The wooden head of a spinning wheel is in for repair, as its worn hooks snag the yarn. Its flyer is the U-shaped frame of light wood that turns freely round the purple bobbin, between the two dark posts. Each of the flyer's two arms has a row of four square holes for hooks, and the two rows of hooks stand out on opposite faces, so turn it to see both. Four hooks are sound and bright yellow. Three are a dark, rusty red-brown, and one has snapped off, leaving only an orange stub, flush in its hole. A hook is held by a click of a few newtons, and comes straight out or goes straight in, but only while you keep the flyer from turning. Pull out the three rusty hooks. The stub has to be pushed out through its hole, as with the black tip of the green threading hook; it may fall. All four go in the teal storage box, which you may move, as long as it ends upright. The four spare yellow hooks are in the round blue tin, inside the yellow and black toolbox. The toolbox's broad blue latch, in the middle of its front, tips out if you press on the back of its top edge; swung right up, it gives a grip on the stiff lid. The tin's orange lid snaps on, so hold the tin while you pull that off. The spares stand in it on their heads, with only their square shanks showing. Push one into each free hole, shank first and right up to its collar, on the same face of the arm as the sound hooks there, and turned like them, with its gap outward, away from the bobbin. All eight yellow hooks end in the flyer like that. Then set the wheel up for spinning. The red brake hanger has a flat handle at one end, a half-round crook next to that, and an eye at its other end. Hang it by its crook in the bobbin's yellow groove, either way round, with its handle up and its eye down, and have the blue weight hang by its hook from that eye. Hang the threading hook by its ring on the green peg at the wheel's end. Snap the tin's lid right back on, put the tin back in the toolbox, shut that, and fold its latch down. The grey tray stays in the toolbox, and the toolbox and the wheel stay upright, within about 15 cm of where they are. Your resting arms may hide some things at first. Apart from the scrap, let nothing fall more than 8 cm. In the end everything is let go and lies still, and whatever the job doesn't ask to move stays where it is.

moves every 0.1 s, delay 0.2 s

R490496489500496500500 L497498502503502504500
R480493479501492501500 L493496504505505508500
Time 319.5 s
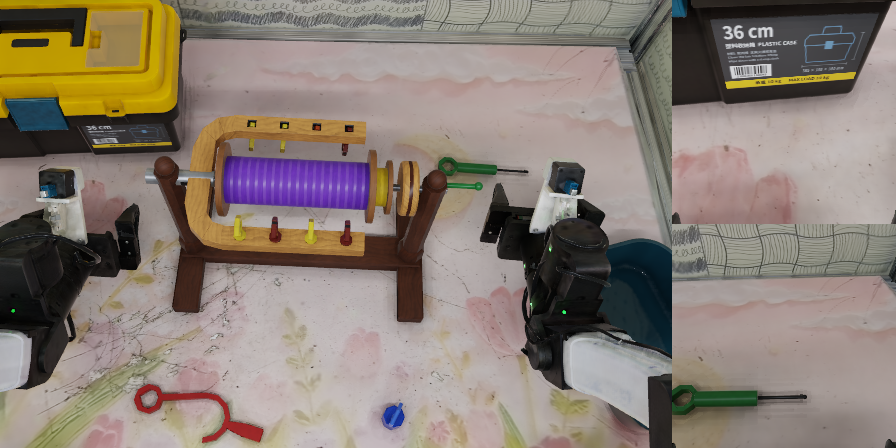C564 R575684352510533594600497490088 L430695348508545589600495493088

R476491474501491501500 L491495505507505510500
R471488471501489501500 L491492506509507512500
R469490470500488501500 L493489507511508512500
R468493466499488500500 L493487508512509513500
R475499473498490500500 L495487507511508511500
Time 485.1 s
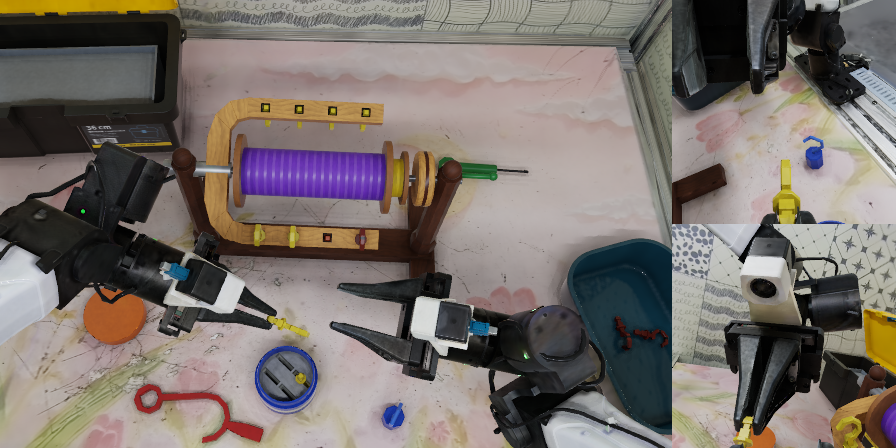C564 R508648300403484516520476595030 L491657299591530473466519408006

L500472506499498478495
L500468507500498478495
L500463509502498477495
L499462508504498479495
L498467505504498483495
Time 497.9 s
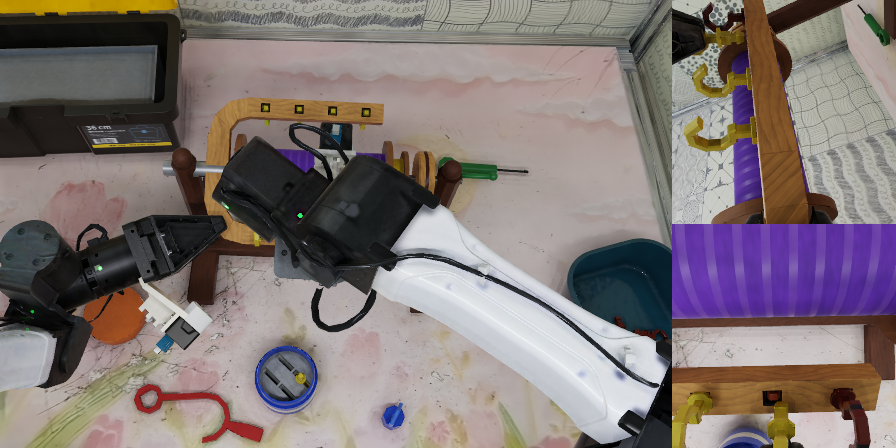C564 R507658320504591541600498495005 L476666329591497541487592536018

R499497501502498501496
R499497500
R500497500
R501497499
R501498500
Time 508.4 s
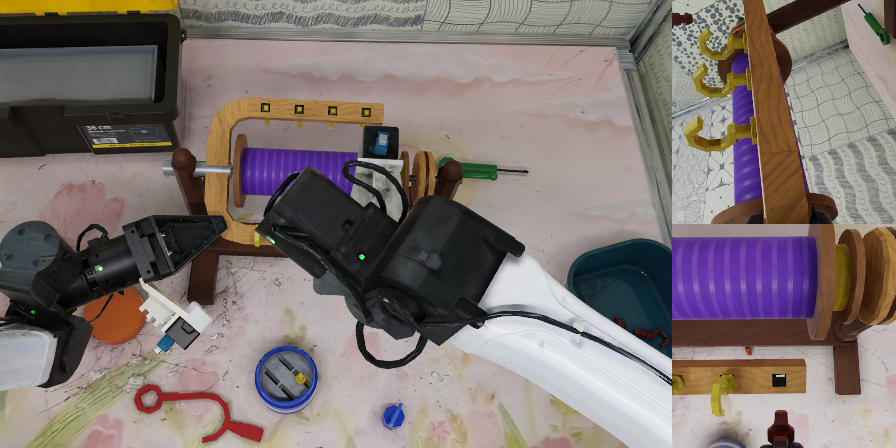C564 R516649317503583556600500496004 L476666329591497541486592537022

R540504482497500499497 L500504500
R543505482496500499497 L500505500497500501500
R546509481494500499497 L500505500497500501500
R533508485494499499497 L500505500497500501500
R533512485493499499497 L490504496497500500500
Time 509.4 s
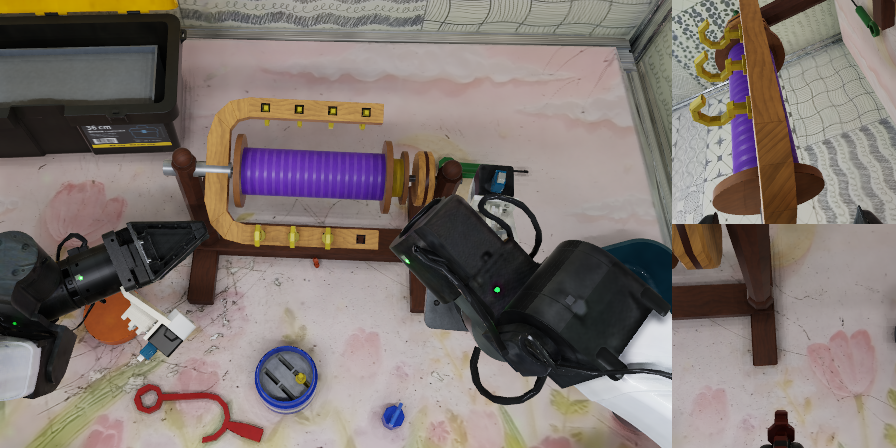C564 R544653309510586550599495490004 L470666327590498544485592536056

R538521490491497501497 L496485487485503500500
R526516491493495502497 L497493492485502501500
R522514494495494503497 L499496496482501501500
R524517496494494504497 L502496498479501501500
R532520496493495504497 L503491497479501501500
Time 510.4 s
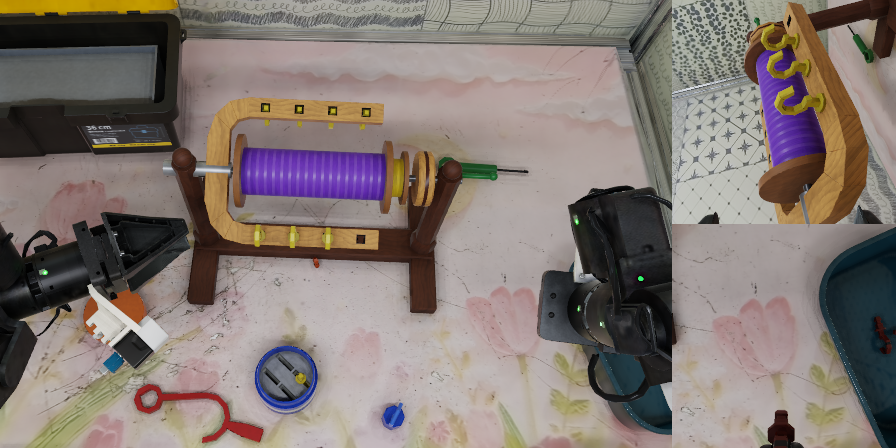C564 R573664305513593534599492485004 L468656321591509541484598514056

R518513501501491504497 L505497495483499503500
R521514502503490505497 L505500494482498505500
R530517501503493505497 L508497492481498506500
R521512502504492504497 L505496494485498504500
R518512505506490504497 L505500494485498505500
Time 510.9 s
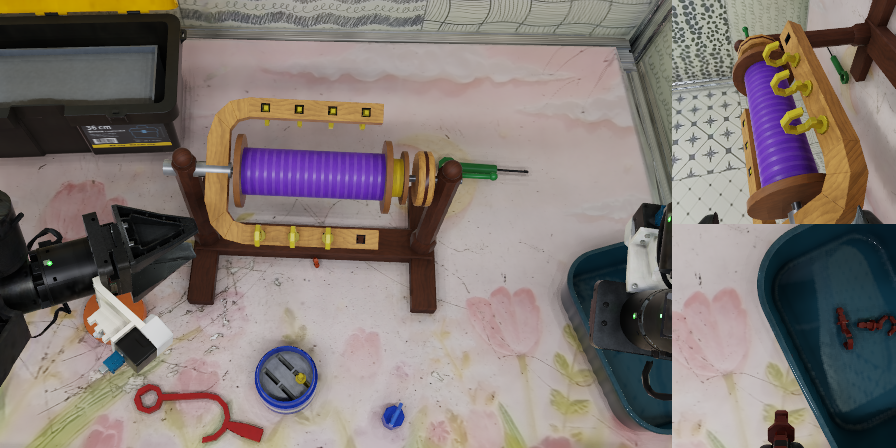C564 R588669303512595530598493482004 L471654319590521539479598496056

R522514506506490504497 L505504493483498506500
R531517504507493504497 L508501491483498507500
R522513506507492504497 L506500494486498506500
R519516508508491503497 L506504494485498507500
R521520509509491503497 L507507493483497508500
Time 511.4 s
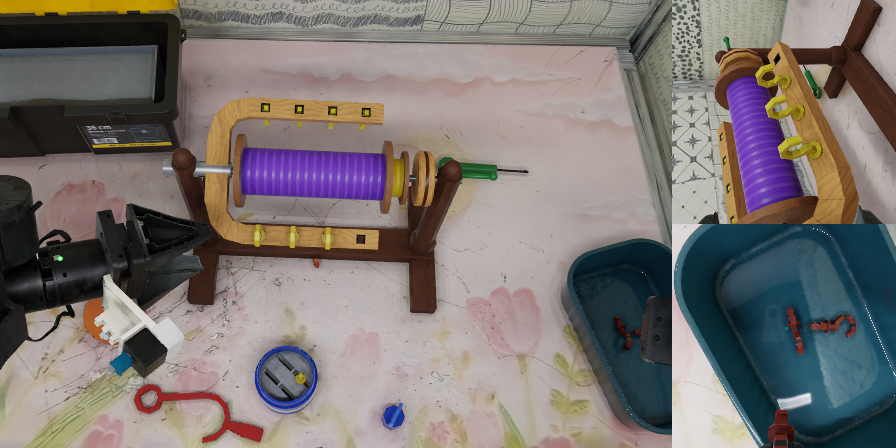C564 R602674301511595531598495480004 L474653316588533536473594481056

R524524507509493503497 L509507492483498509500
R518532507508494503497 L510508490481497511500
R509536510509493501497 L510511489480497513500
R502530511508493501497 L508511491483497511500
R501531511508495500497 L507513490482496512500
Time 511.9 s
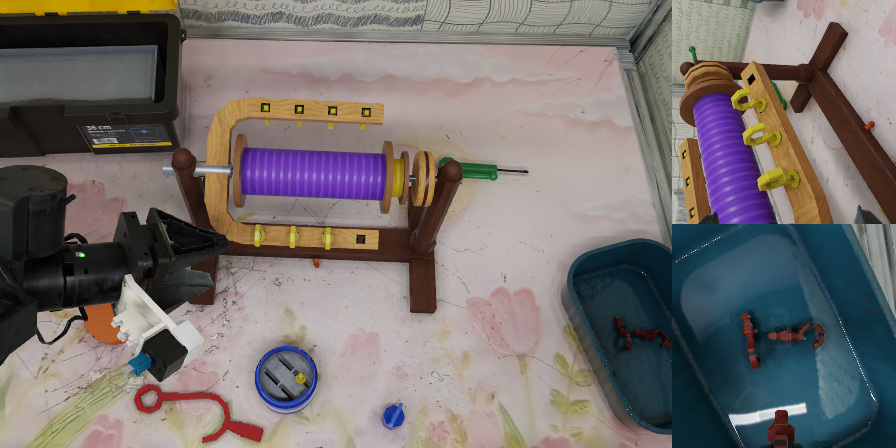C564 R612684300507594533598499482004 L478655312583547529463586465056

R501533512508496500497 L508514488480496513500
R499529509507497500497 L508509491484497511500
R499516509507497501497 L508510490483496512500
R500502510508497500497 L509514488482496514500
R499499509507497500497 L513517485480496517500
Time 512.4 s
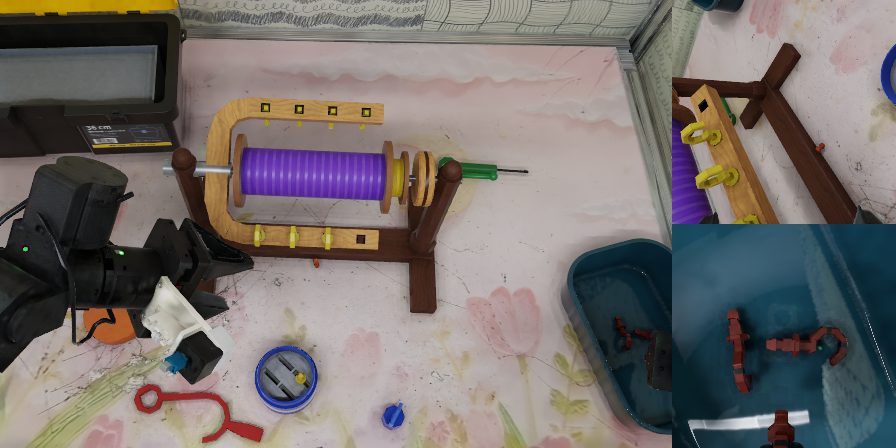C564 R612698300506594533599499485004 L482659308575564520452572449056

R496500506506497502497 L513519484479496519500
R495501505505497502497 L512523483480496521500
R494501505505497503497 L511524482481496522500
R494501504504498502497 L511529481482496523500
R496501502503499502497 L511530481484497524500
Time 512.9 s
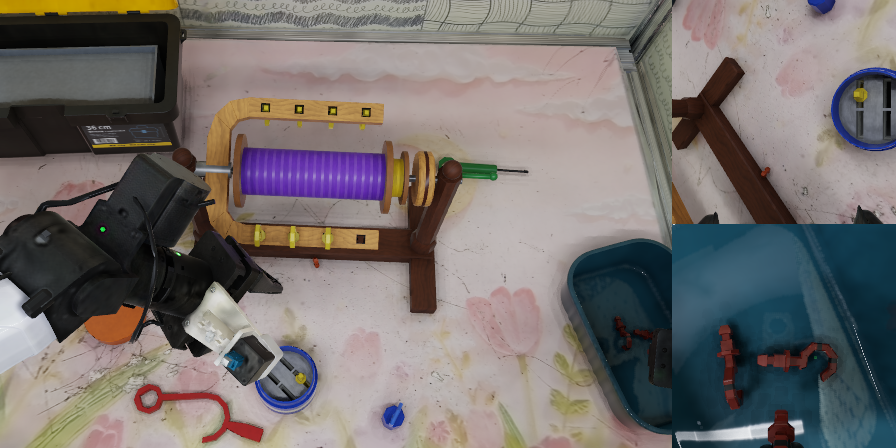C564 R613698302507593537599498486004 L489666303559581504440548436056

R498500501 L509530483487497523500
L507527486490498521500
L504522489492498518500
L502515492494498513500
L502511493495498511500
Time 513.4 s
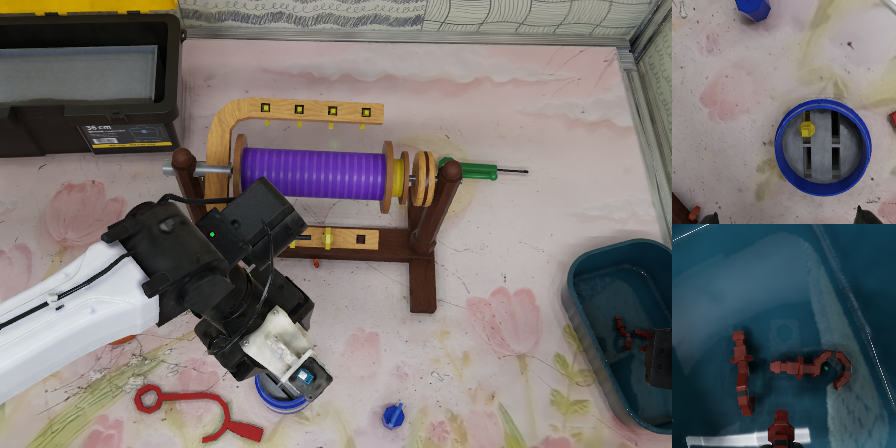C564 R612698303504592540599501487004 L495678296535593490431519431056

L502509493496499510500
L503509494496500509500
L503510494496500509500
L502509494496500508500
L502508494496500508500
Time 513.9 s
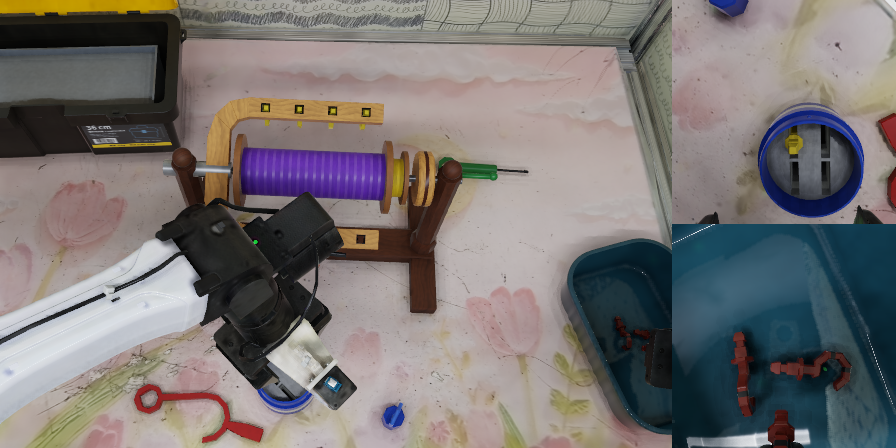C564 R612698303504592540599501487004 L497682295525596487429509430056

L502508493496500508500
L501506494496499506500
L500504495496499505500
L499502496497499504500
L499501497497500503500
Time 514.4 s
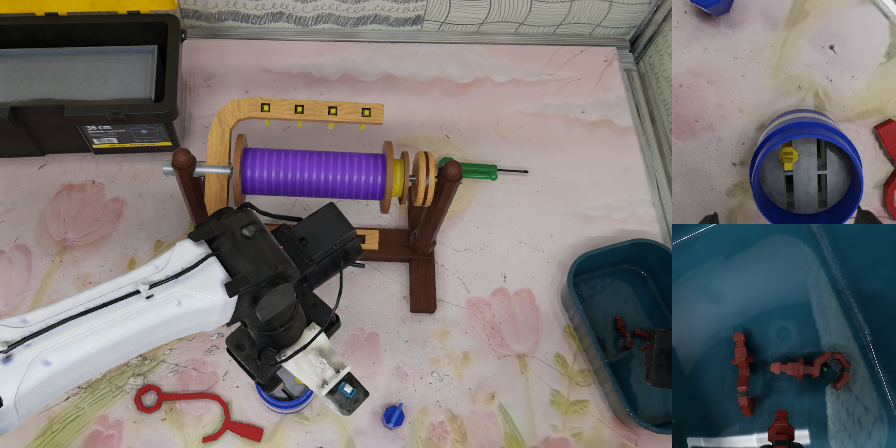C564 R612698303504592540599501487004 L498685294518597485429503430056

L499501497497500503500
L499501496497500503500
L499501497498500502500
L499501497
L500500498
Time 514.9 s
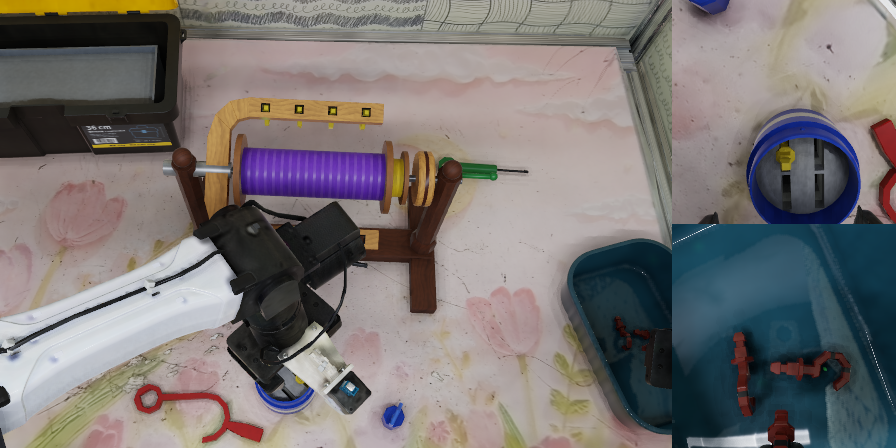C564 R612698303504592540599501487005 L498685293517597484429501430056

hold
hold
hold
hold
L502510500500500500460
L503517501500500500460
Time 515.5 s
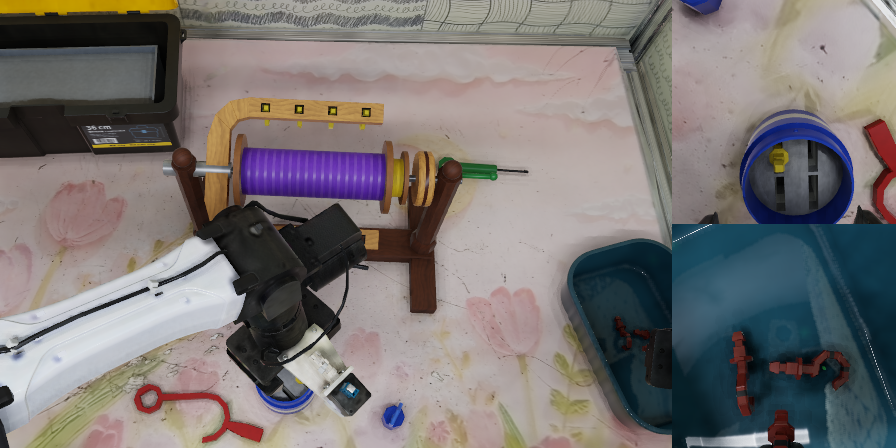C564 R612698303505592540599500487005 L497685293515597483429499430056

L502519501500501499476
L501521501
L501520501
L502518502
L501517501
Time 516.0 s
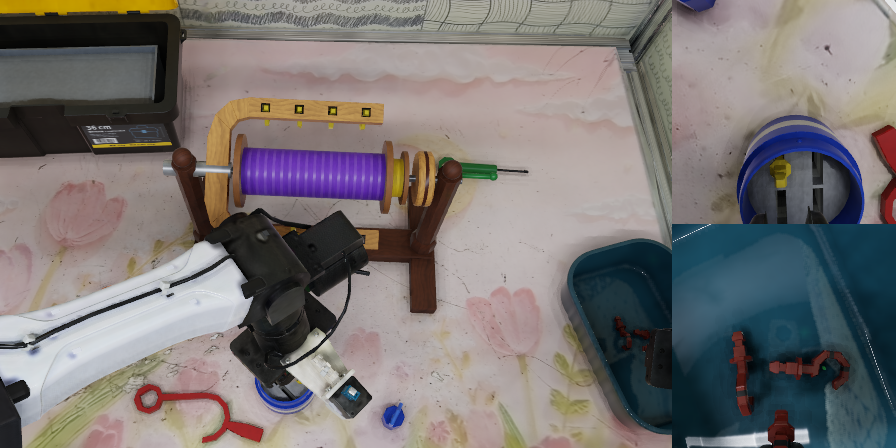C564 R612698303505592540599500487005 L498690293515597483429499430015

L500516501
L500514501
L499515501
L499515501
L498513500
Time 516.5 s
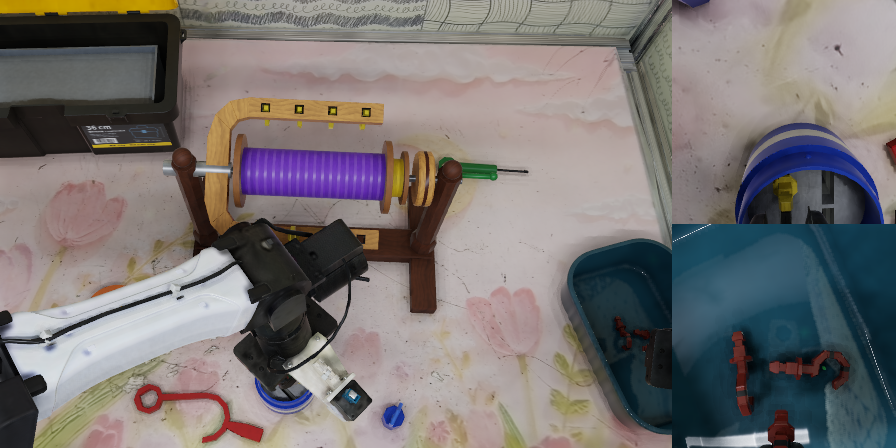C564 R612698303505592540599500487005 L498694293515597483429499430015

L499510501
L499507501
L498506501
L497506500
L497506500
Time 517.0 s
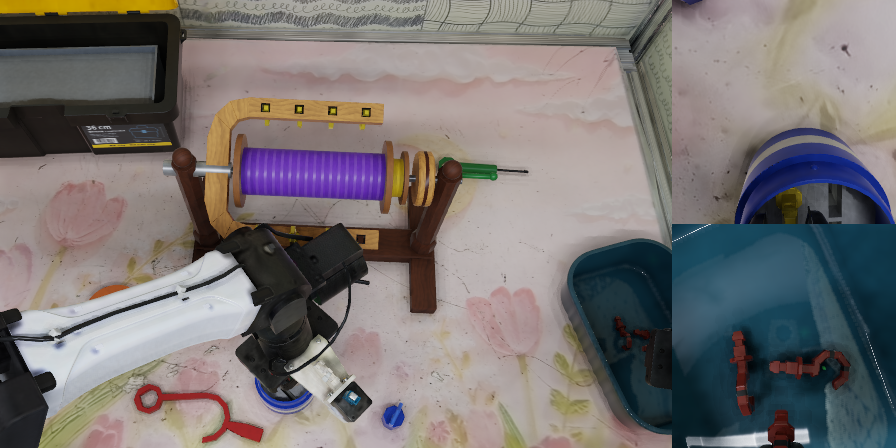C564 R612698303505592540599500487005 L499696293516597483429500430015

L498504500
hold
hold
hold
hold
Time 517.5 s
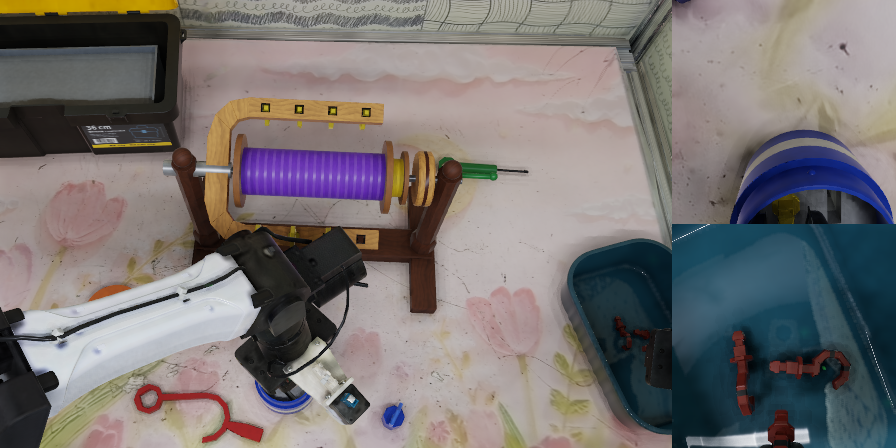C564 R612698303505592540599501487005 L498697293516597483428500430015

hold
R500500500500500500527 L499501499499499501486
R500500500500500500527 L499500500499499501486
R500500500500500500518 L499500500499499501495
L499500500499499501495
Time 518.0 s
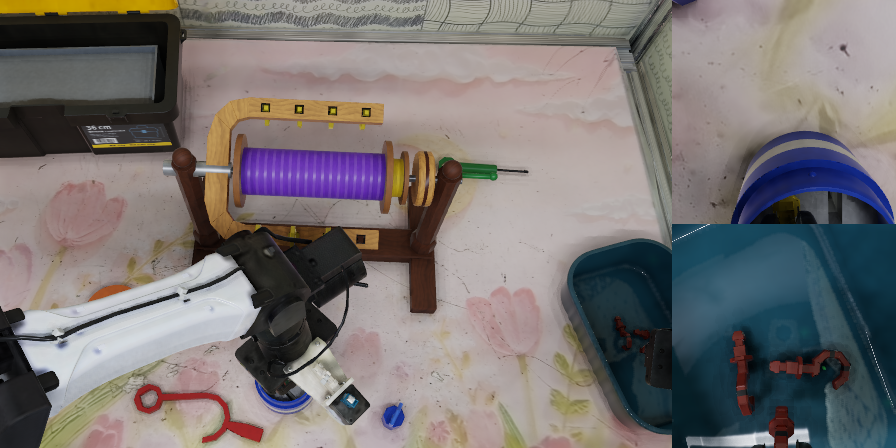C564 R612698303505592540599501487020 L499698293516597483428500431006

L499500500500500501495
hold
R499485500 L499493500
R499470500 L499486500
R500462502501499500500 L499483500
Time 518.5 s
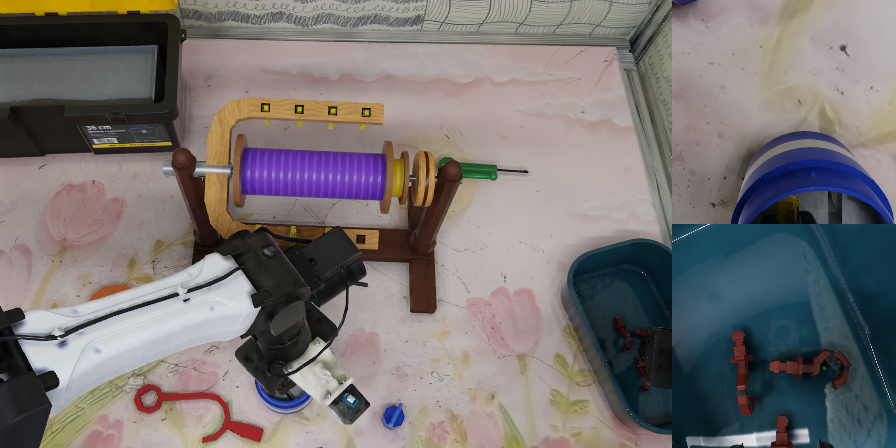C564 R612698303504592540599501487030 L498698293516597483428500431006

R489457503506494502500 L500467500
R473460500510489506500 L500454500
R461468499513484509500 L498445500499499495495
R456474501515481510500 L493443498498497490495
R464483503513484509500 L490454495497498491495
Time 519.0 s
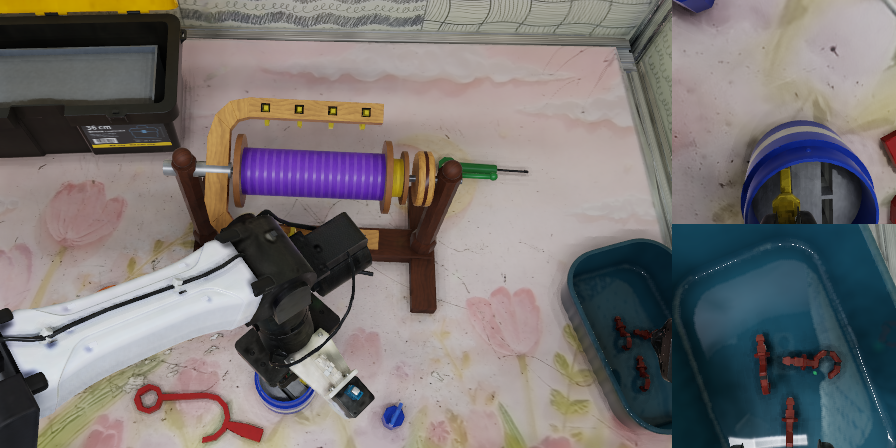C564 R609685302503589545600501492030 L499690293515597482428498431006

R462485504514483509500 L488454496496497485495
R458485503516482510500 L490454496495497480495
R452484502518480511500 L488451496494496475495
R449483502520478512500 L487451493493496473495
R448482503520478512500 L490453492492497473495
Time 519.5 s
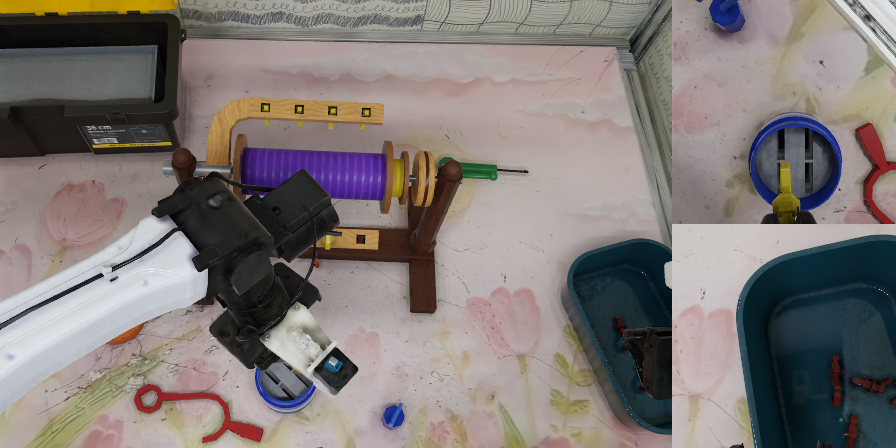C564 R596678302486580558599509511030 L495675294529593478433503426006

R448481503521478513500 L492455491492498473495
R448479502521478513500 L494458492492498472495
R448478502521478513500 L495460492492498471495
R447478501521477513500 L497462494492498471495
R448477500522478513500 L499464496493498470495
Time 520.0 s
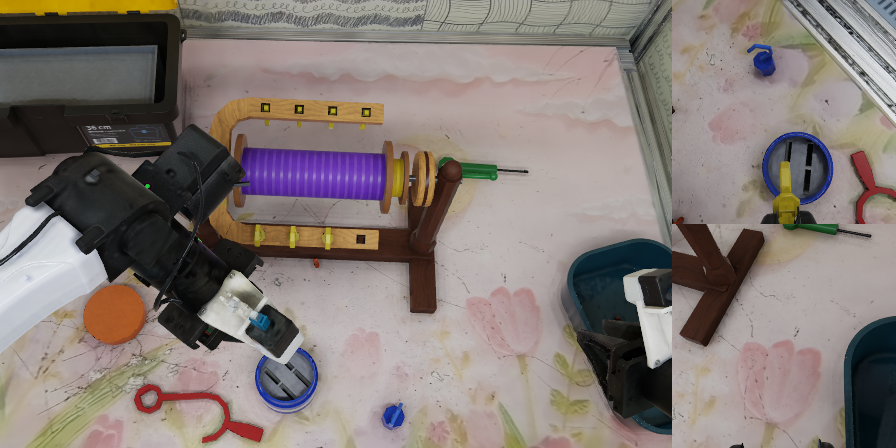C564 R580673302463564568592514537030 L490661294557578473443513419006

R449476500522479514500 L502467499494498470495
R450475500521479514500 L503468501495497469495
R453474500521480514500 L506470503497497468495
R456474502521481514500 L507472505497497468495
R458474502520482515500 L508474507497496468495
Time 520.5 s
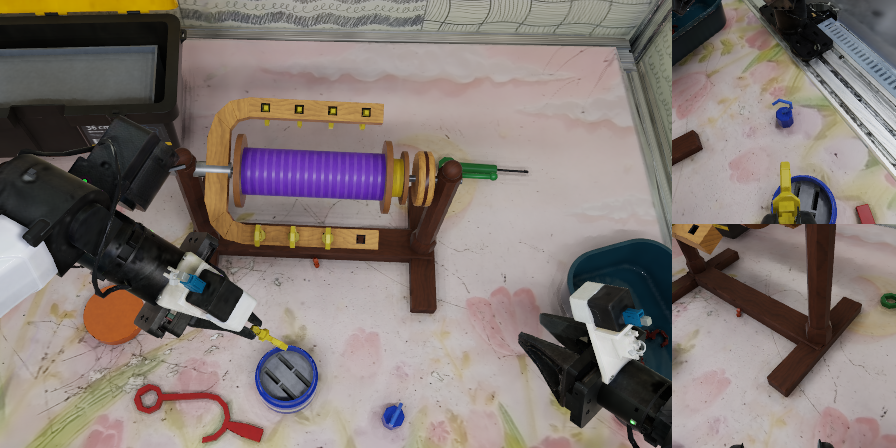C564 R560668300437542566575510565030 L488654295579553469455516412006

R459472504519482515500 L509475510497495468495
R461469505519482515500 L508475511498495468495
R461466506519483514500 L508472513499495468495
R462464506520484513500 L508468515501496469495
R463461507522486512500 L507466516502496469495
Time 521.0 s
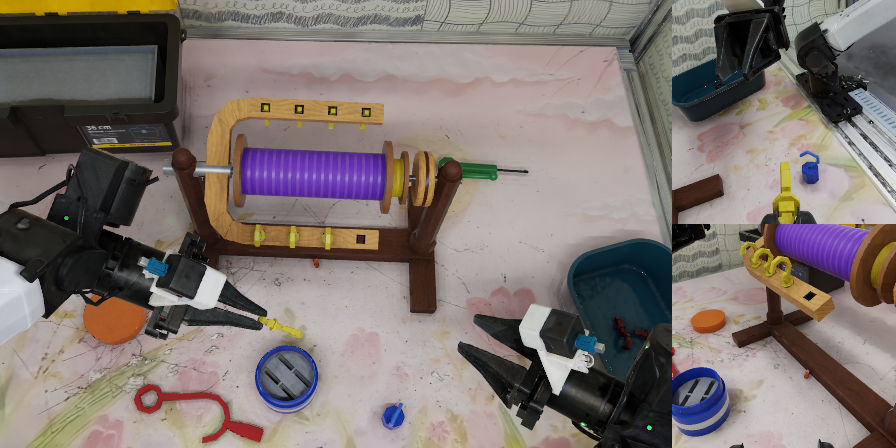C564 R542664298416518552553504585030 L490655298594522474470516406006

R464461508524487512500 L504468512503497474495
R463462507525487512500 L501470506504498478495
R463461505526488512500 L499474501504498482495
R467459503527490512500 L497474496505499484495
R473460501527493512500 L495473494507499487495
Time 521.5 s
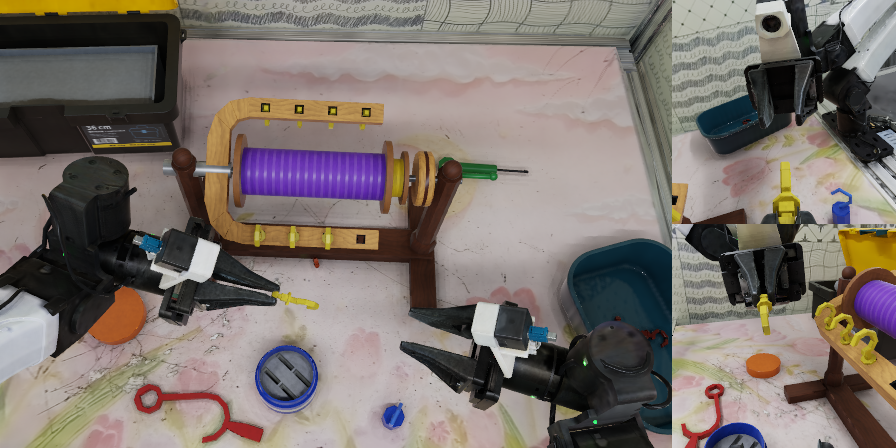C564 R525660298404501528528497596030 L493653304597504478477516404006

R479462502523497511500 L495473493509499489495
R482463503519500509500 L496475495509499492495
R485467504515501508500 L497479497509498494495
R487475506510502506500 L498485498507498495495
R489483508507502504500 L498488499506498496495
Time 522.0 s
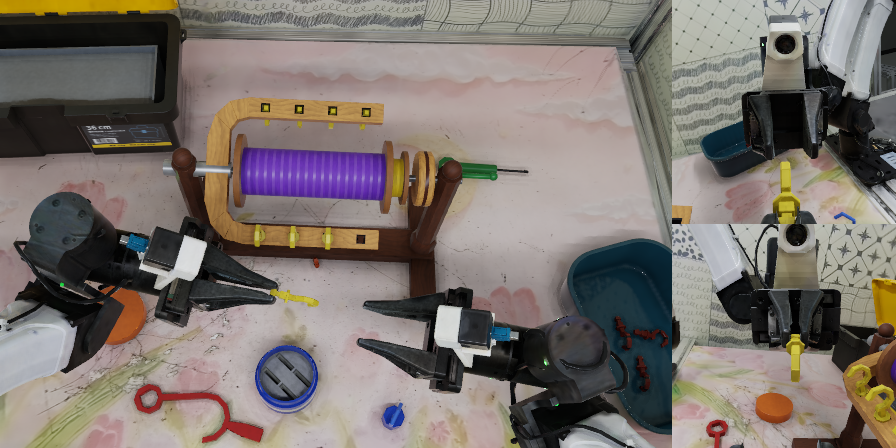C564 R514654297402489516518483597030 L492649303597495477478517404006

R490485507506503503500 L498489499506498496495
R490485507506502503500 L499492500505498497495
R489487506506502503500 L499494500504498498495
R490489507505502503500 L499496501502498499495
R493489506505502503500 L499497501
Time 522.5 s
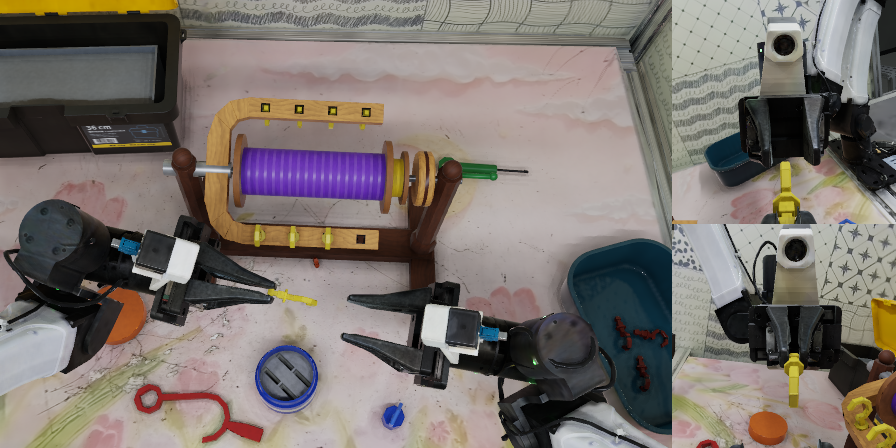C564 R510651298402486515518479596030 L492647302597493476478522405006

R496488506505502503500 L500497501
R497487505505502503500
R497488504505502503500
R497489504505502503500
R498489503505502502500
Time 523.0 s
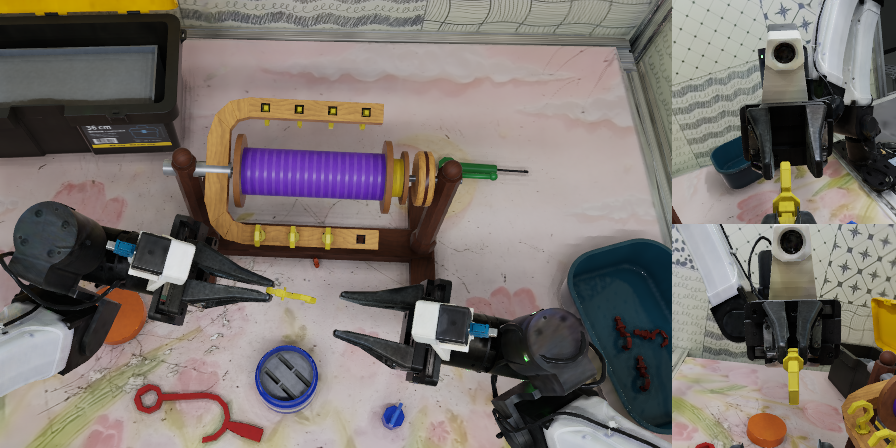C564 R509651298402486515518479596030 L492646302597493478480524405006

R498490503504501502500
R499493502503501502500
R500496500
hold
hold
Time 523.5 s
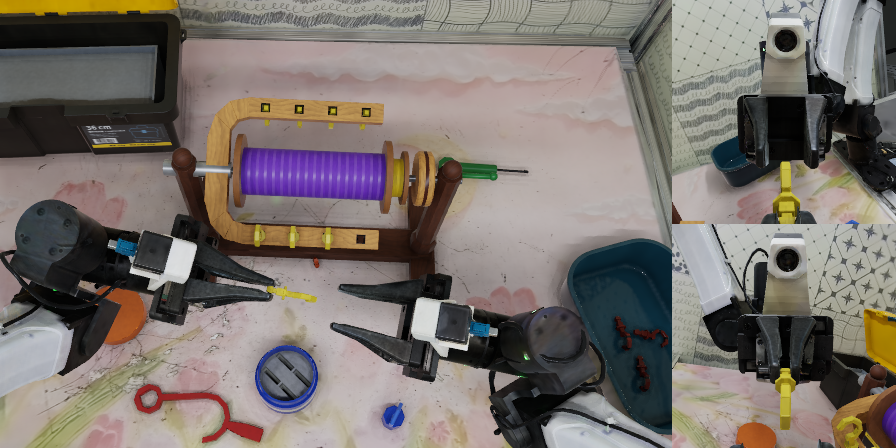C564 R508648299403483516520476595030 L492646302597493478480523405006

hold
hold
R500502500
R500502500
R500502500
R500502500
R500502500
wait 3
R493503502499500499506
R487504504499500499506
R488503505
R488497507
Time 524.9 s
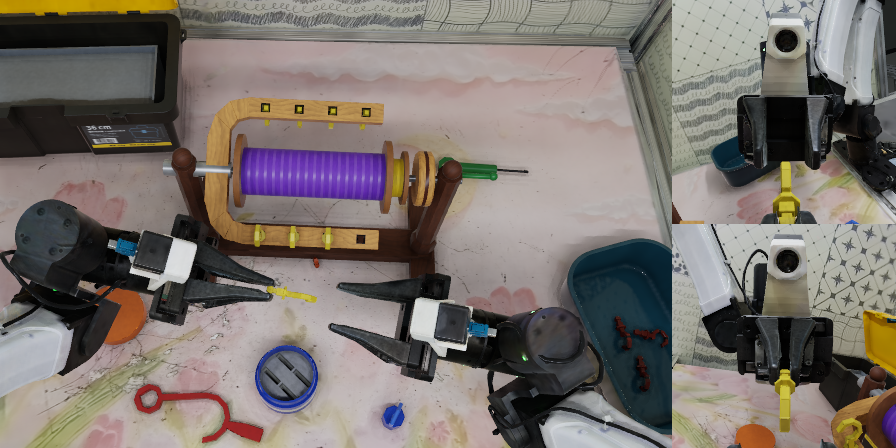C564 R507649299403484516519476595033 L492646302597493478480523405006

R489492507503502502500
R488491506504501502500
R492492505503501501500
R493491505503502501500
R492491504503501501500
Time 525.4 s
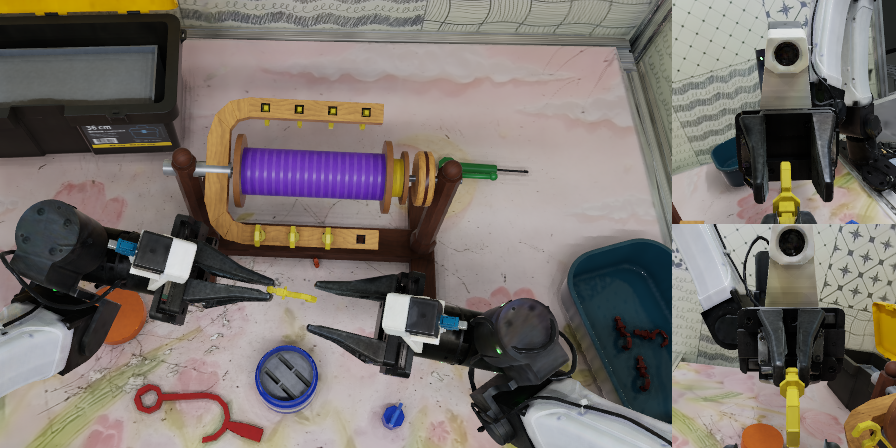C564 R502651300402485515518478596035 L492646302597493478480523405006

R491493504
R490496505
R492497505
R494497504
R497497504
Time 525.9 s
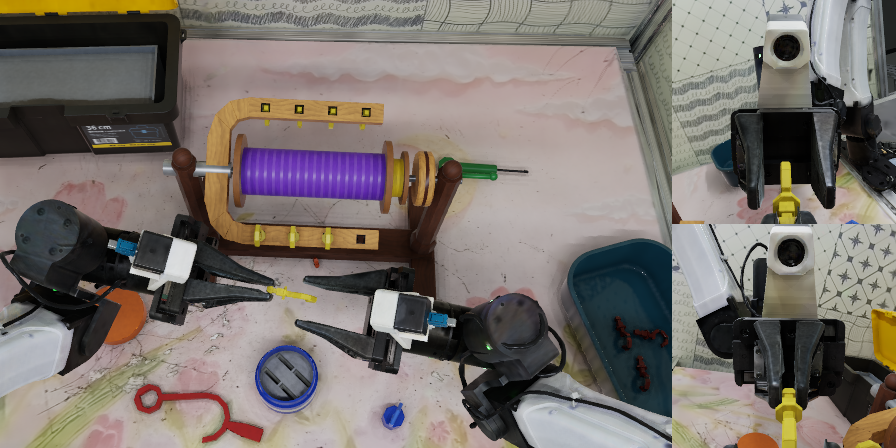C564 R499649301402484515518477595035 L492646302597493478480523405006

R498497503
R498497503
R498497502
R498498502
hold
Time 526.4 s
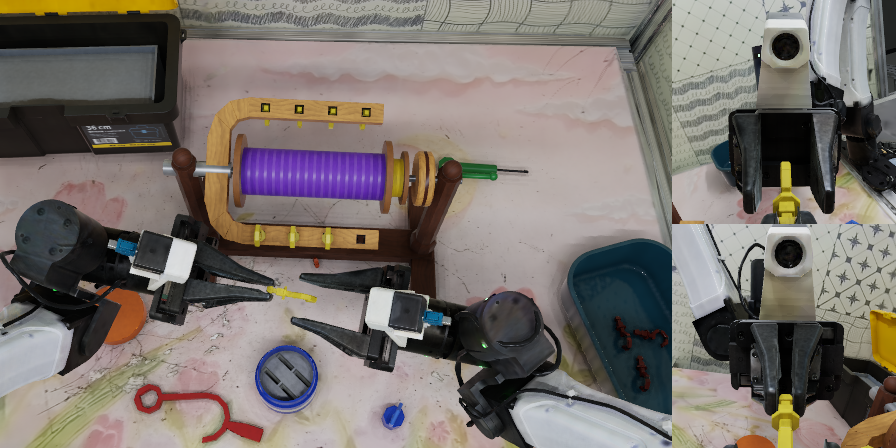C564 R498649302403484515519476595035 L492646302597493478480523405006

hold
hold
R500500500500500500465
R500500499500500500465
R500500499500500501486
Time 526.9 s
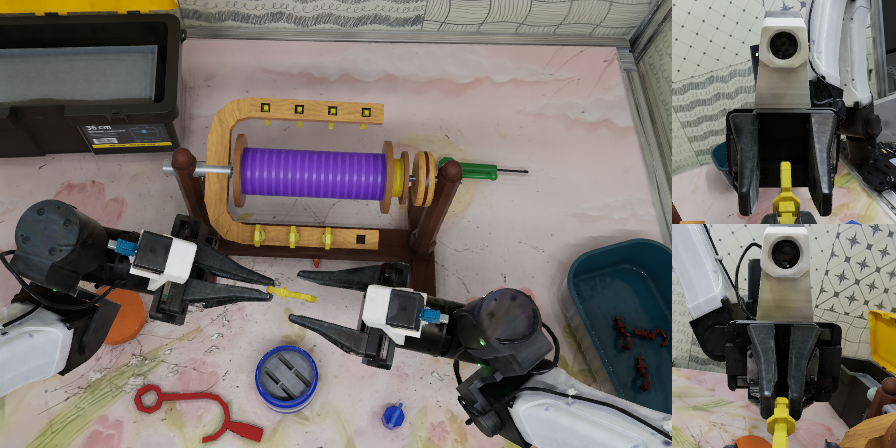C564 R498648302403484516519476595025 L492646302597493478480523405006

R500499500
R500499500
hold
hold
hold
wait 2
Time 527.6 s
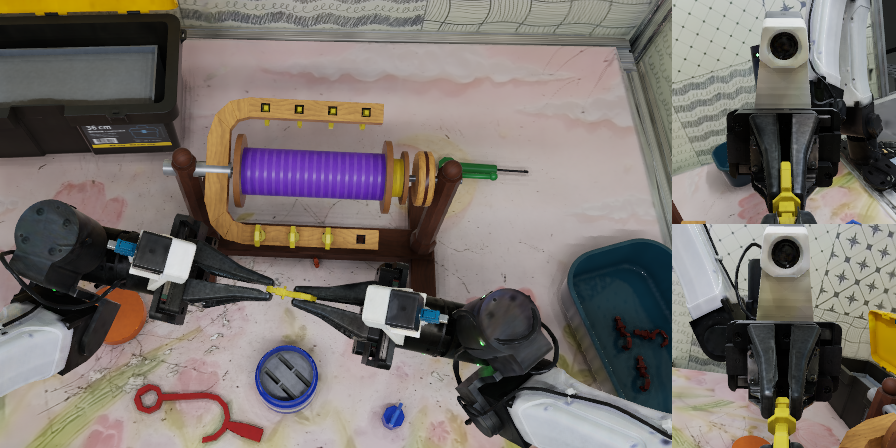C564 R498648302403484516519476595004 L492646302597493478480523405006

L500500500500500500540
L500500500500500500540
L500500500500500500540
L500500500500500500523
R501502499 L500500500500500500515
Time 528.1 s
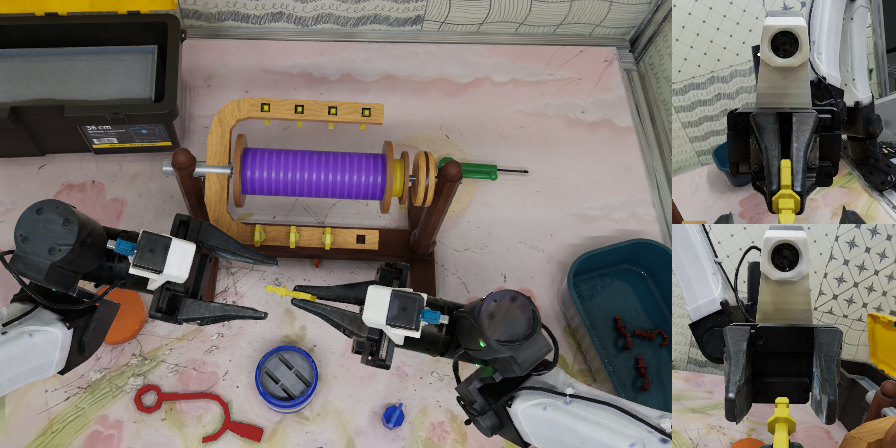C564 R498648302403483516520475595004 L492646302597493478481523405047

R501502499 L500501500500500500505
R501502499
R501502499
R501502499
R508503500497503497497 L485503502502499502500
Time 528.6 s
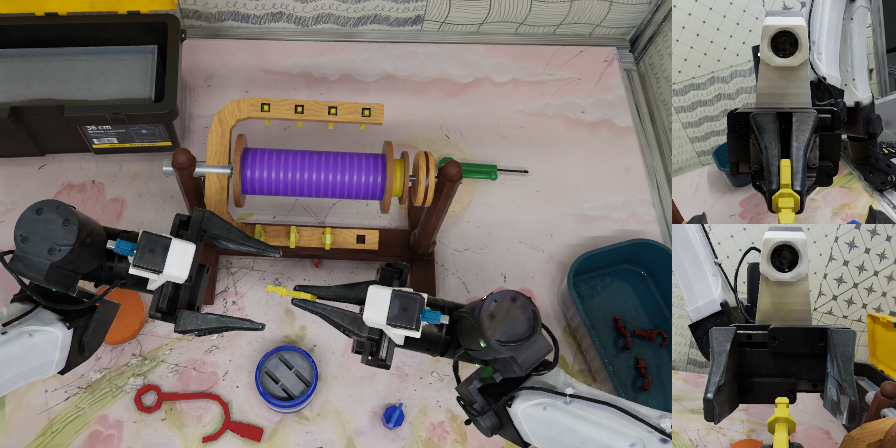C564 R498648302403483516520475595004 L491646302597493478481524405065

R516504500494506496497 L470506505504498504500
R515503500494506496497 L473506504503498504500
R510504504493508496497 L481510498505499503500
R504509508490509494497 L490514495506500502500
R503511510488510493497 L490514496509499501500
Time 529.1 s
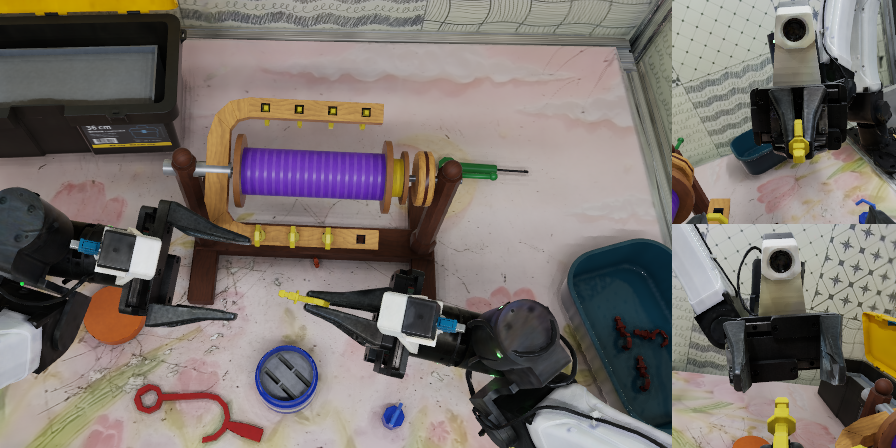C564 R501646300403483519522477595004 L484645304598496483485530406065

R504508509488511493497 L488513497511497500500
R504506509486513492497 L485515497515496501500
R504504511484516491497 L482518496518495503500
R505501513482519490497 L481519497520494504500
R507503515480520489497 L482520497521494504500
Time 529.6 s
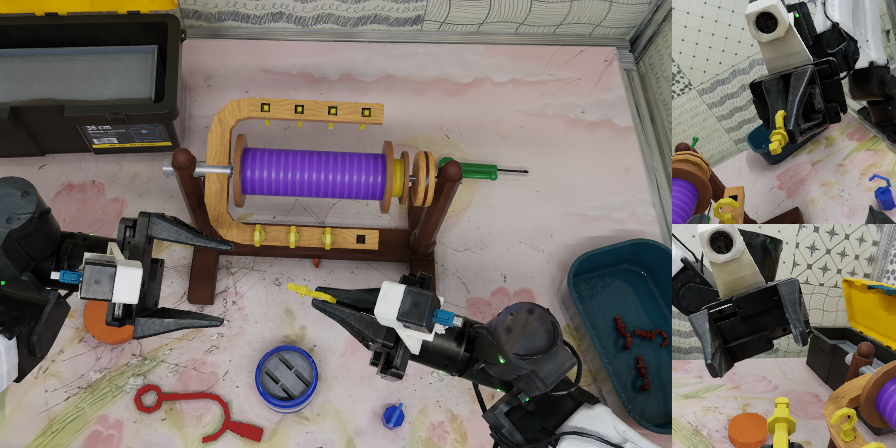C564 R503648302406493532533487594004 L480647304599499487489547412065

R509508516479521488497 L483525496521493505500
R511510516478522487497 L485526496521492505500
R511510514479522487497 L487521498523492505500
R513507513480522488497 L488519501524492504500
R514505512480522488497 L489521503522492504500
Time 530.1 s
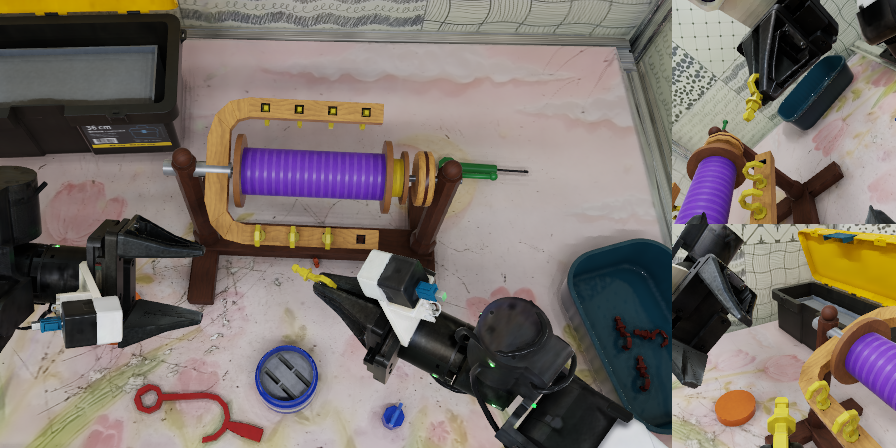C564 R503646305415512551551502586004 L474650305600506497494572431065

R514506512480522488497 L491522505522492504500
R514507511480522488497 L491519508524492504500
R515508509480522488497 L491516510525491503500
R516507508481522488497 L491515512526491503500
R516504507481521489497 L492515512526491503500
